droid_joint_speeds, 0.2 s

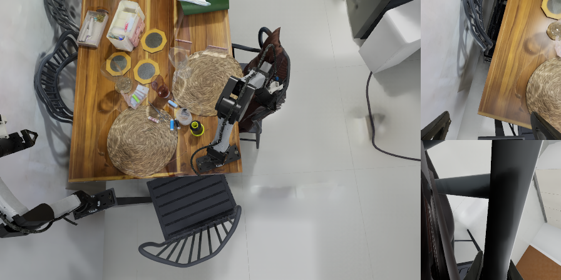R joints -50 117 69 -44 35 7, 142 -631 3, -47 -34 -81, -68 -44 58, 22. L joints 12 77 98 -83 7 12, 275 350 314, 48 -2 -87, -3 -100 0, 93. Camera -186 -342 1160, 24 3 -97, -33 -94 -11

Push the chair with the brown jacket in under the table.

[0.08, -0.08, -0.03, -0.15, 0.08, 0.14, 1.00, 0.00, 0.00, 0.00, 0.00, 0.00, 0.00, 0.00]
